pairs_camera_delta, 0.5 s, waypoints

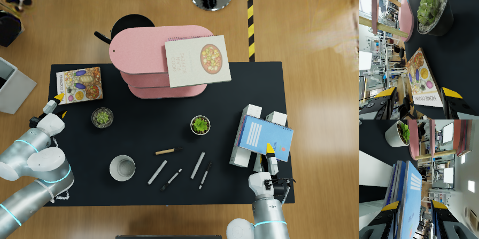R 349 125 1004, 0 -81 59, 4 -59 -81, 65. L -534 -75 1140, 26 -62 74, -21 71 67, 90. Camera 1207, 0 -18 -98

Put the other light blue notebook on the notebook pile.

R: position x=-9 y=+5 z=-10 rotation rx=-11.1 ry=+1.6 rz=-2.0 grip=+25 | L: position x=+0 y=+0 z=+0 rotation rx=+0.1 ry=-0.1 rz=+0.0 grip=-1
